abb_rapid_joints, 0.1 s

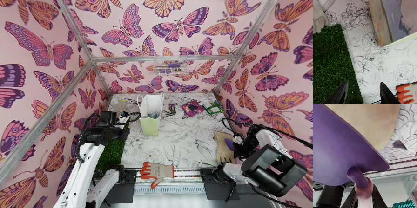R joints -45 78 50 -76 9 -29, 88 -430 90, -27 6 -96, -26 -96 1, 22. L joints -4 55 59 -67 7 15, 215 267 209, 45 -17 -88, -35 -94 0, 49. Camera -52 71 797, 63 0 -77, -1 -100 -1
T_ROB_R: MoveAbsJ [-44.8,77.8,50.1,-75.8,9.1,-29.2], vmax, fine, tool0;
T_ROB_R: g_MoveTo 21.6;
T_ROB_L: MoveAbsJ [-4.3,55.1,59.5,-67.5,6.8,15.0], vmax, fine, tool0;
T_ROB_L: g_MoveTo 49.1;

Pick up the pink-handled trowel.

T_ROB_R: MoveAbsJ [-37.8,79.7,54.5,-80.1,3.8,-16.7], vmax, fine, tool0;
T_ROB_R: g_MoveTo 14.5;
T_ROB_L: g_MoveTo 49.3;
